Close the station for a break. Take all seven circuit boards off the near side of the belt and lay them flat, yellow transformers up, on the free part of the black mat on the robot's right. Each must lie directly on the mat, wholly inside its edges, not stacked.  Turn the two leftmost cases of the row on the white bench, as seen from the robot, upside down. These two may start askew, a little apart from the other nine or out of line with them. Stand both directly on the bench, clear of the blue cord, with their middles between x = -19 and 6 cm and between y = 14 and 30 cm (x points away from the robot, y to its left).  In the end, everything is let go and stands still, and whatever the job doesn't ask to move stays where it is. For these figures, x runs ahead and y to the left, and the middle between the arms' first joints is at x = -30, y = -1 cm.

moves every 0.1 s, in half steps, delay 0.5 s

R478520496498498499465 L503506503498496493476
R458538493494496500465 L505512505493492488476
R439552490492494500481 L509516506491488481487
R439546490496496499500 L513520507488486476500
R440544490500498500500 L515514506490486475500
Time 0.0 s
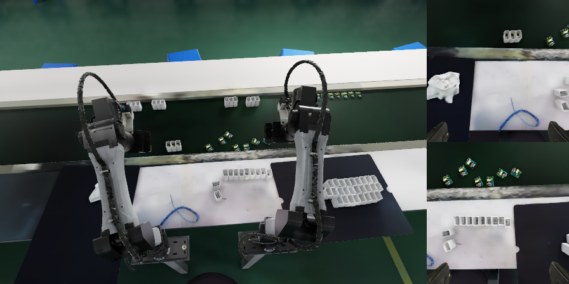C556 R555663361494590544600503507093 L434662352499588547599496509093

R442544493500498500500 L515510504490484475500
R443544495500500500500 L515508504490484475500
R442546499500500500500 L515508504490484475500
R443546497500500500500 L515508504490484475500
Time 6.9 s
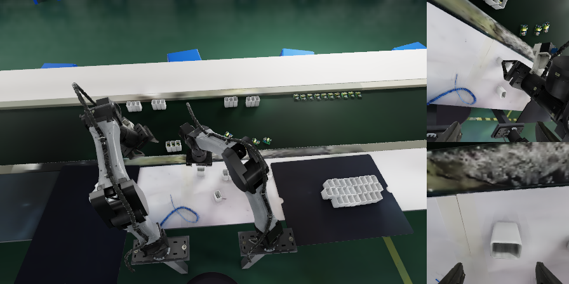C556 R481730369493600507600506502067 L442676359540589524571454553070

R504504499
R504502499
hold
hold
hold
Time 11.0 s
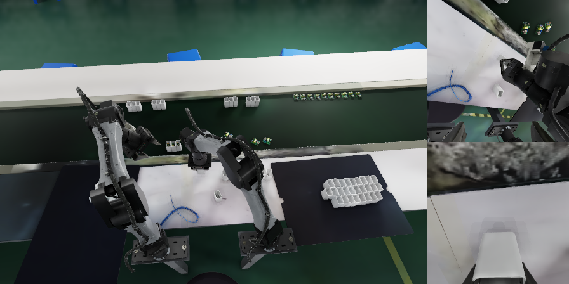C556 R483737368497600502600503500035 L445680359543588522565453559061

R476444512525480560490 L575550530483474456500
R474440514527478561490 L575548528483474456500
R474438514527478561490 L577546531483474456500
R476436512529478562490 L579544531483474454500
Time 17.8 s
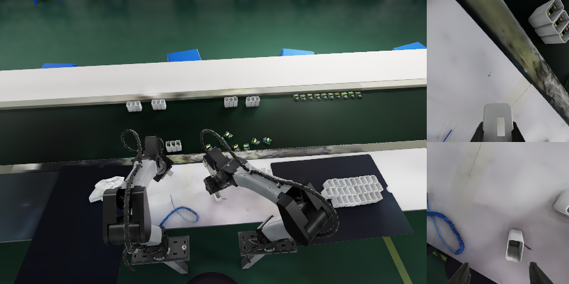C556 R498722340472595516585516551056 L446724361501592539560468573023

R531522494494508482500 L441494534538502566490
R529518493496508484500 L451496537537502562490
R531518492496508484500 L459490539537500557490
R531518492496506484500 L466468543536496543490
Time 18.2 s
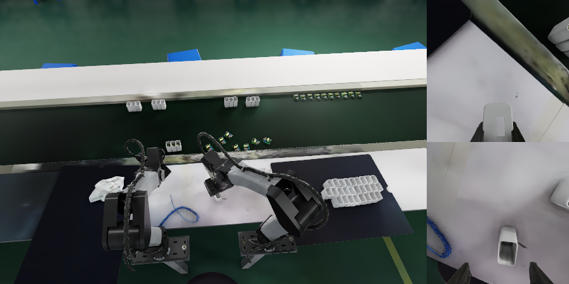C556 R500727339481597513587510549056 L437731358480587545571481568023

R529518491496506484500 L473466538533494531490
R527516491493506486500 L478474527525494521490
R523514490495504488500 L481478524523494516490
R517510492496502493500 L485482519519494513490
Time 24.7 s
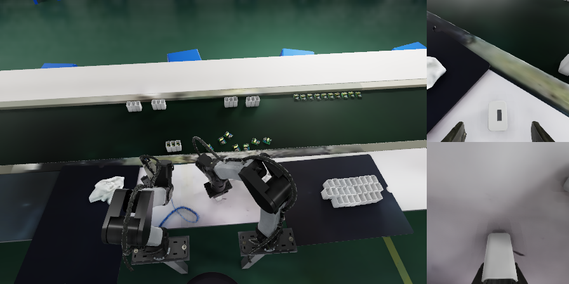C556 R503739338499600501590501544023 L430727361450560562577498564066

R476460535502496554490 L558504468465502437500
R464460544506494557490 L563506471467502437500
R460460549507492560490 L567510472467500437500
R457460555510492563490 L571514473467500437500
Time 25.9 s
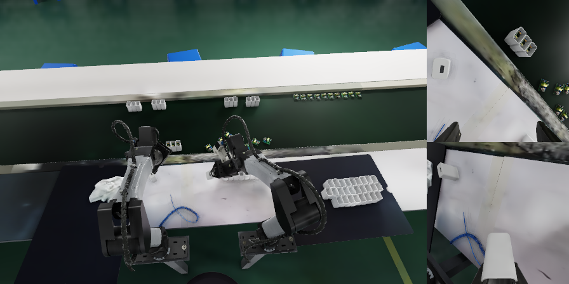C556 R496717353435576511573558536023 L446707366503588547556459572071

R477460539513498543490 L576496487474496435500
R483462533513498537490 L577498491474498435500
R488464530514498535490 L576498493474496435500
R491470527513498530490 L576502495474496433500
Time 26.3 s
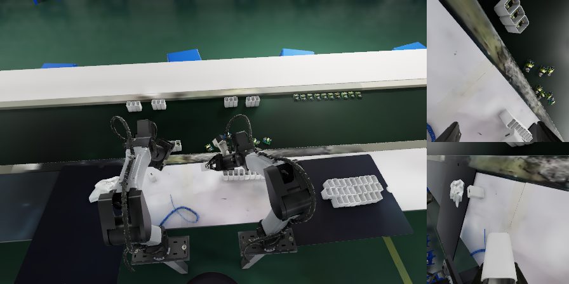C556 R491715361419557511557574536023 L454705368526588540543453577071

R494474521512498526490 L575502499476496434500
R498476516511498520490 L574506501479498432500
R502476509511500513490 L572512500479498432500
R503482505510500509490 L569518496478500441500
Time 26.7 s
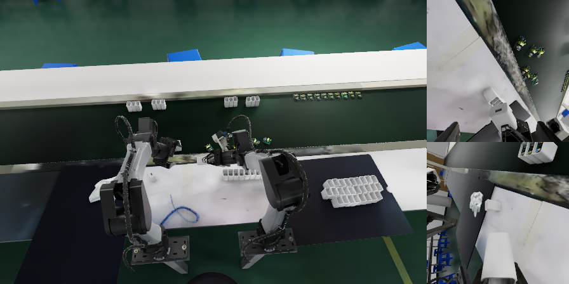C556 R488712366410542512543583536023 L463704368547582534528450582071

R505486503511500507490 L564518494480500449500
R506488502511498507490 L550508492485500461500
R506488502509498506490 L541508492489502472500
R506490502507498504490 L536510491491502479500
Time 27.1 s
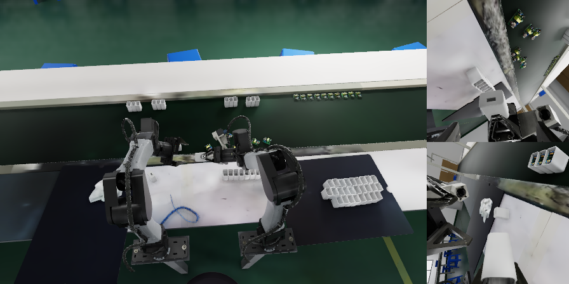C556 R486711369406533513535586537023 L471705371566569530512451586071

R501492502507500504490 L532514488490504483500
R500494500 L531520483488504484500
L527520484487504486500
L525520482487504488500
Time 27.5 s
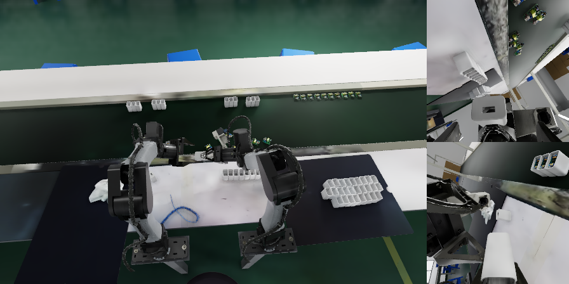C556 R486710370406531513534586538023 L478707373577558528502454589071

L525520482487504488500
L525522482489504489500
L522522481486504490500
L516522479486504490500
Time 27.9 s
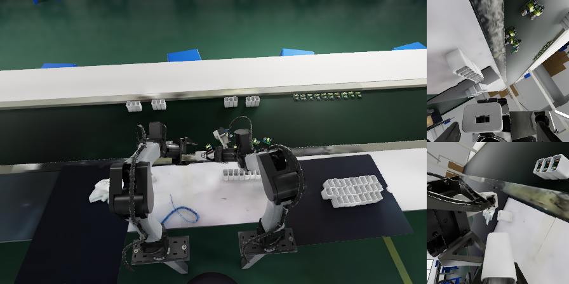C556 R487709370405529514532586540023 L482708374578555529500453588071

L509518480488502491460
L509516480488502491460
L509514482490504491460
R500504494 L507506489494504492464
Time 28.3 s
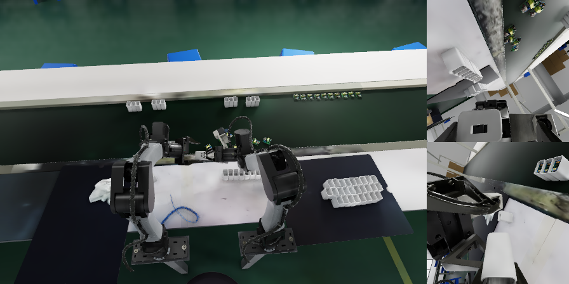C556 R486709370405528514532586541023 L484708375579554529500453588071

R500504494 L504506491496504493465
R500502494 L506502491496502493465
R497498495 L506500491498502493490
R497498495 L506498491497502495490
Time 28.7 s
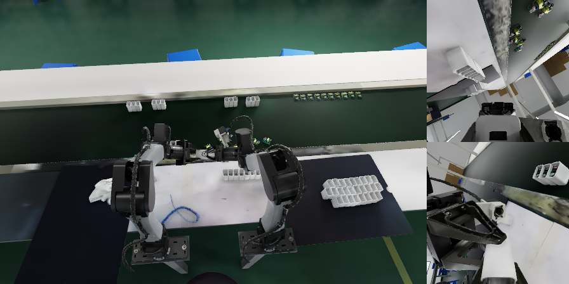C556 R487708371405528516532585542023 L485710373579555527500456590035

R497496497 L504498493
R497496497 L504496493
R497496497 L503496495
R497496497 L504496493
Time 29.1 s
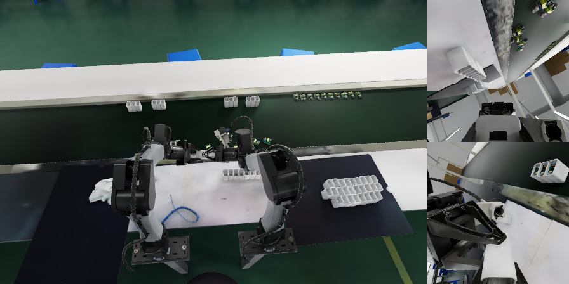C556 R487709371406529516533585540023 L485711373580554526500457590035

R499496498 L503496495
R499496498 L503498495
R499496498 L503498495
R499496498 L503498495
R498496499 L503498497
R498496499 L503498497
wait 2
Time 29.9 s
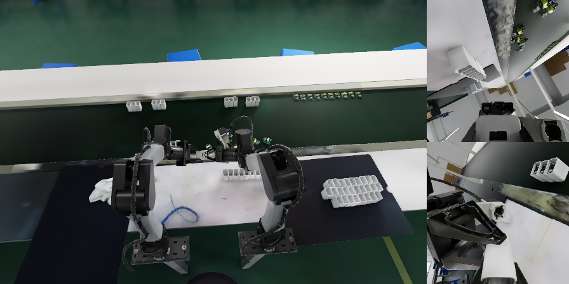C556 R487709370406529515533585540023 L485711373580554526499458591035

hold
R498498501500500500523
R498498501500500500523
R499498502501500498520
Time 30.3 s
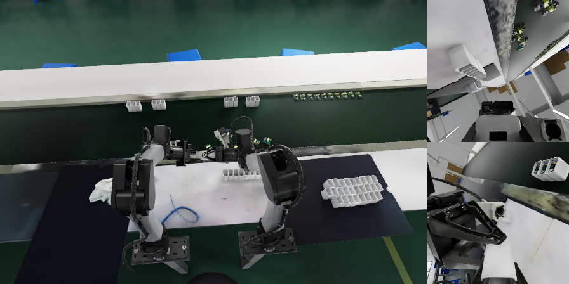C556 R487709370405529515533586540022 L485711372581553525499458591035

R506502510505504497500 L492510506502496509490
R507504514505504495500 L488514507501496511490
R507506512505504495500 L488514507501496511490
R529494508506504491500 L470514511505496520490
R553482504505504489500 L451514514507498529490
R561482520509504475500 L443512514510500540490
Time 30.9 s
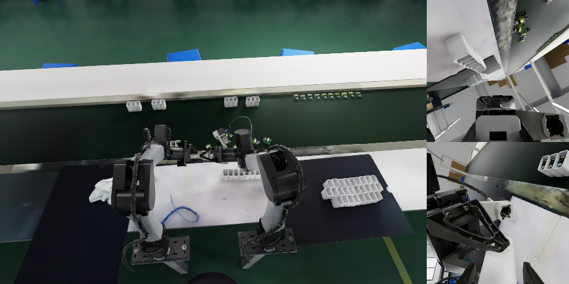C556 R486708369405527512530587539044 L487709371584549523499458591035

R555492535510500463500 L438508515514502547490
R529524547508496453500 L440510507517504554490
R514558549502498447500 L438510500516504556490
R505588551496500443495 L436504500520504557490
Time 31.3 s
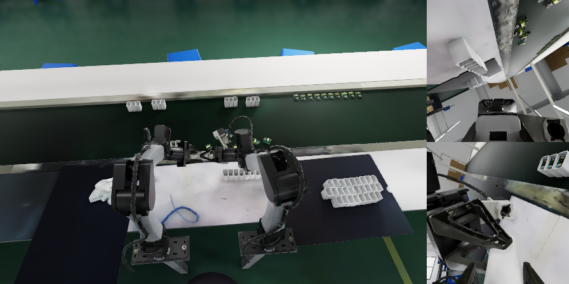C556 R488708369405529512531586540044 L486710371582552523500458591035

R500600554495500441495 L435496502522506558490
R496592555499500440500 L436496500522506559490
R496582561503500441500 L437500496522506559490
R500580562504500439500 L438504492521506561490
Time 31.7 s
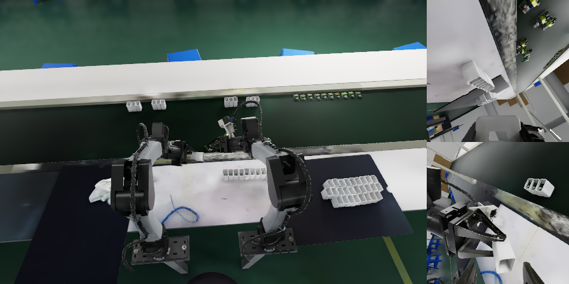C556 R494700378410539518543575551044 L479713372571566525510456589035

R502584563504502439500 L441508489519506561490
R506592557502502438500 L439510488519506561490
R507598552502502438500 L438508494519506561490
R511602546501502440500 L437504496521504561490
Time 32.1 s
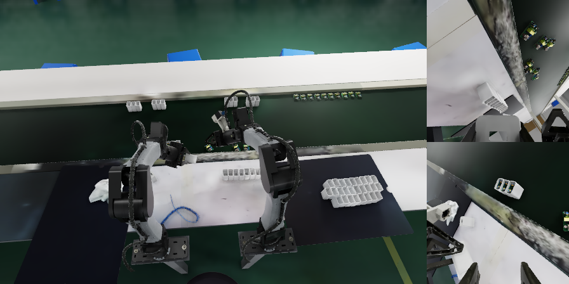C556 R492709388422560520559560553040 L472715371553579529524453585035

R514604541503502441500 L436502500523504562490
R517600531502502445500 L435502502525504562490
R519594524503504449500 L435502503525504562490
R519586515502504455500 L436502508525504562490
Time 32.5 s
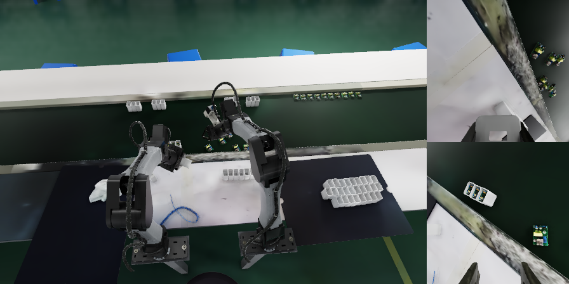C556 R489715400439576524572539558040 L465718367533589533539456581035

R518580509502502459500 L437500510527504561490
R517574505498502468500 L439500513527504561490
R516568500496502474500 L441500513529504562490
R517562498494502482500 L445500519531504562490
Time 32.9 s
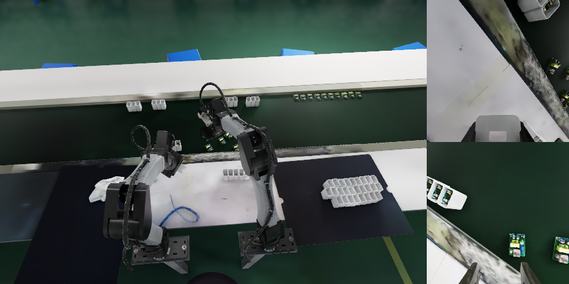C556 R488726408459587528578518560040 L459721364511592537553463576035

R514558495491502485500 L449500522531502562490
R509554496492502490500 L456498526533502563490
R507554496492502490500 L459500529533500563490
R508548492492502492500 L462504527531500562490
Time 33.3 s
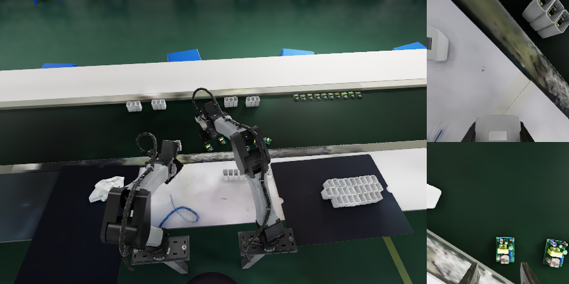C556 R488734410472591531580504560040 L453727361490590543565473571035

R506542493494502492500 L466500528532498560490
R505536495494502492500 L471484532529496545490
R505534495494500492500 L477478531527494532490
R505534495494500492500 L480474530525492521490
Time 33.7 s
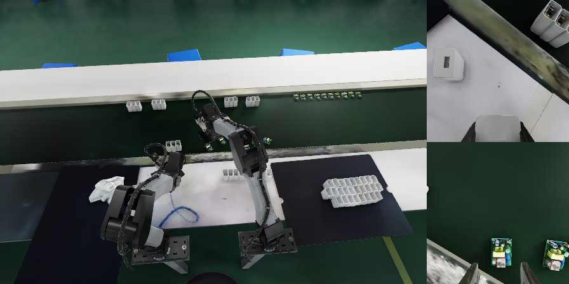C556 R489738410476592530580502560040 L449732359471581551575486565035

R506536493494502492500 L482484520519494515490
R507534489494502492500 L484492512513494514490
R504522491495500495500 L487494511511494511490
R503508495 L487494511510494509490
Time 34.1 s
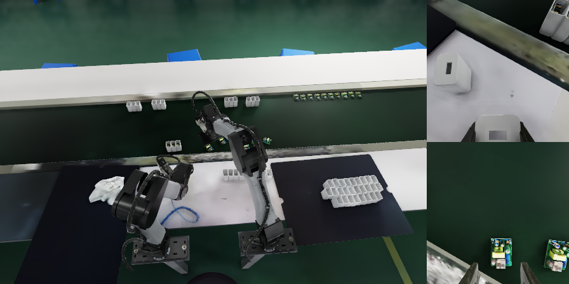C556 R489739410476592530580501560040 L446739360456569557579500561035

R503502497 L487496509510496509490
L488498507510496509490
L488494507508494508490
L487488509508494508490
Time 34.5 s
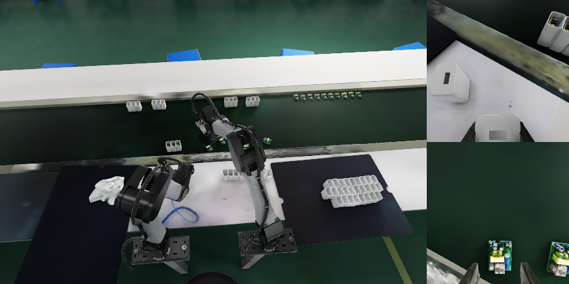C556 R489742410479594528580500559040 L445739362453564561579500561035

L488488505506496508490
L488488505506496508490
L488490505504496507490
L489490503504496509490
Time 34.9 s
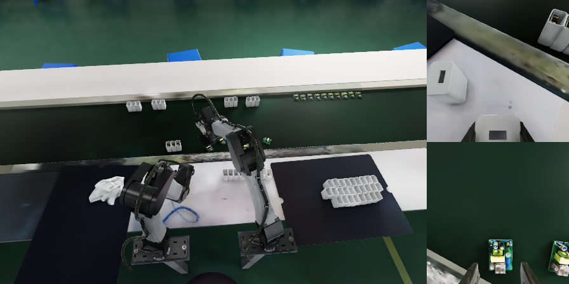C556 R490743409480594528580500559040 L445741362453563562579499561035

L489490503504496507490
L491490504504496507490
L495492503
L496496501
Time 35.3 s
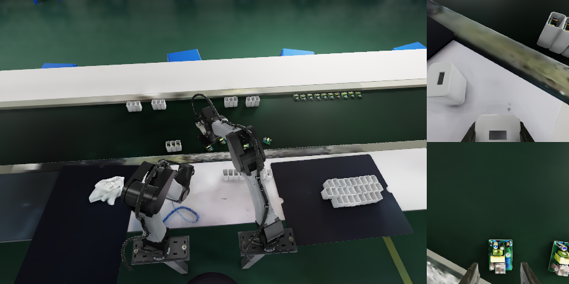C556 R490743409480594528580500559040 L445741363453562562579499561035

hold
hold
hold
hold
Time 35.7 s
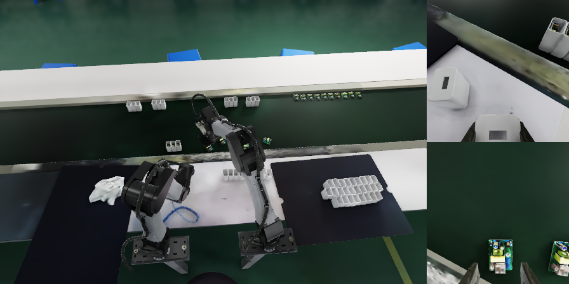C556 R490743409480594528580500559040 L444740363450560563578500563035

L502508501
L502512501
L502516501
L501516502
L502516501
L502522499
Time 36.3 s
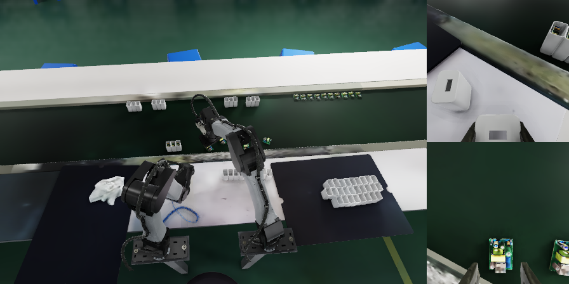C556 R490743409480594527580500559040 L444739363449559563578501563035

R500500500 L500500500500500500490
L500500500500500500490
hold
R499496504
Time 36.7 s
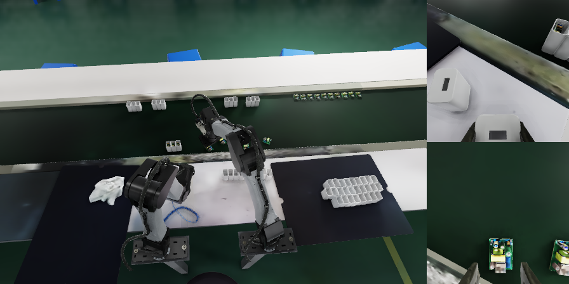C556 R490743409480594527580500560040 L443741363448558563577501564035

R505506497 L501502498498500499532
R511518490500502500500 L501502498498500499531
R511524490498502499500 L501502498498500499528
R504520499498500499500
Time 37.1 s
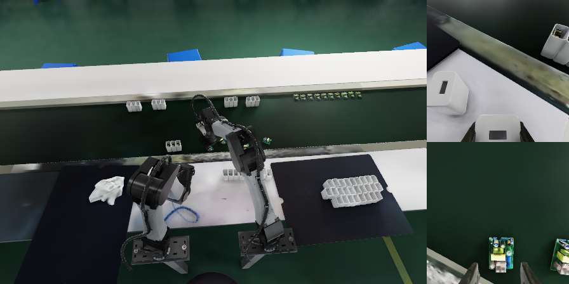C556 R490744408480594527580500560040 L443741364447556564577499564035

R498512508 L505480497
R500516508498500499500 L508464494
R500520506 L510452494
R501522504 L507460496
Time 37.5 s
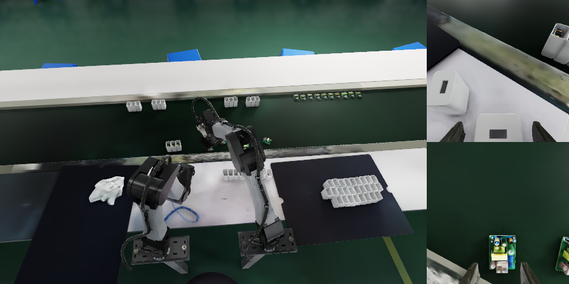C556 R491747406481595525580500560040 L443741364447556563577500564064

R501522504 L504472493
R500518506 L502478492
R500516506 L503476495
R500516506498502499500 L504474499
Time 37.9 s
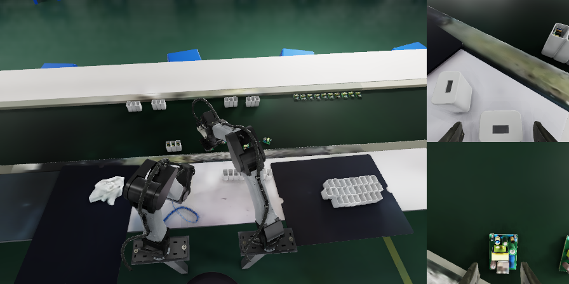C556 R491748406481595525580500560040 L443738363447556563577500564066

R500516506 L504474499
R500518506 L504474499
R500518508 L504474501
R500516508 L503480503
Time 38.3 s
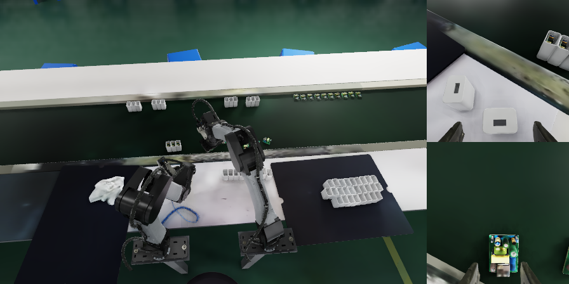C556 R491749406481595524580501560040 L444734362447557563577501563066

R500514508 L503486505
R500510508 L501488504
R499510510 L503488505
R500510508 L502486507
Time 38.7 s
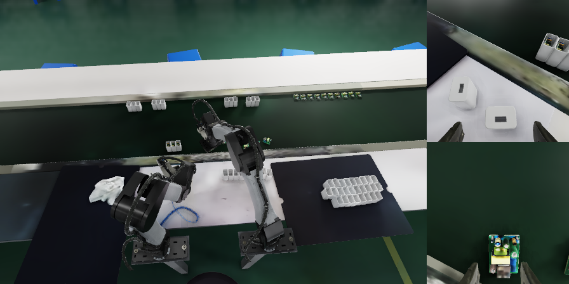C556 R491750406481595524580501560040 L445731361447557563577501563066

R500508506 L504486507507498498500
R501506504 L502488507
R501500504 L503492505
R501498504 L499496502
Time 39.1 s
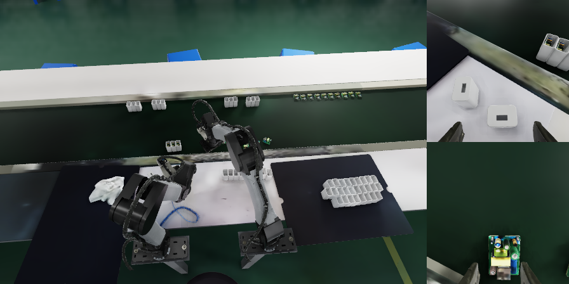C556 R491751406481595524580501560040 L445731361447558562577502564066

hold
hold
hold
hold
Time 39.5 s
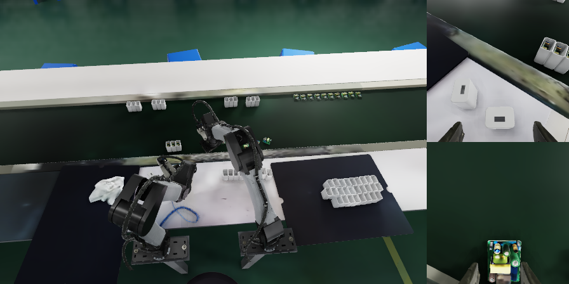C556 R491752406481595524580501560040 L445730361447557563577500564066

hold
R501502498499500498460
R501500498499500498460
R501502496498500499475
R502502494496500499475
R500502494498498499475
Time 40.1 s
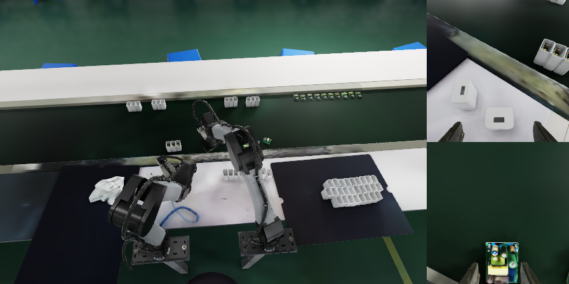C556 R491752407481595524580501559040 L445729362447556563577500564066

R498472501504498501490 L499498502498502499500
R496442509509500504490 L500494500
R493416513515500506490 L502492501496504499500
R502386517520498509490 L502490499494506498500
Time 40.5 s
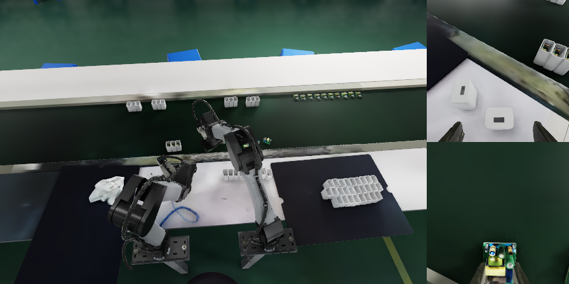C556 R491751407482595524581501559025 L445729362447556563577500564066

R509364521524498511490 L501492498492508498500
R514374516522498510490 L501498496490508497500
R538404520517500505490 L501498496488508499500
R559436520510502503490 L502496494488508499500
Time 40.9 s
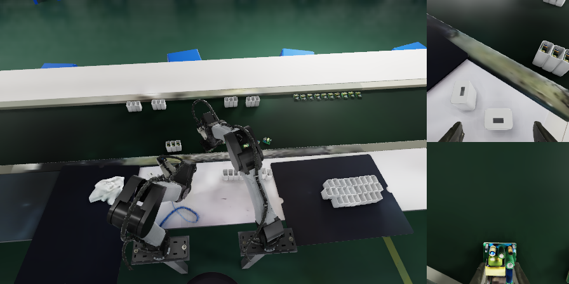C556 R491751407482596523581501559025 L445728362447556564577499564066

R577462520504502499490 L500492494488510497500
R583470522502502499490 L498490491486510496500
R574486516501500498490 L498490491486512496500
R563502511496498499490 L501490490485512496500
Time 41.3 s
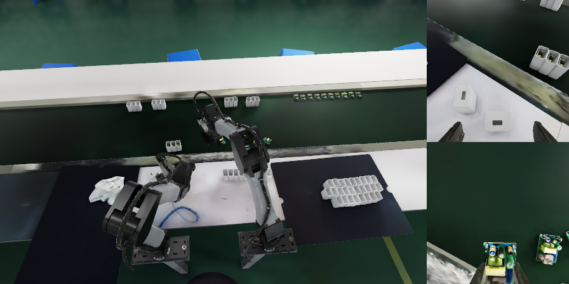C556 R493736410478592533581498558025 L445725362449556565578498563066

R559504511498498499490 L499492487485514496500
R565504513498498501490 L499492487483514495500
R572502517498500499490 L497494487483514495500
R576502518498500499490 L497494487483514495500
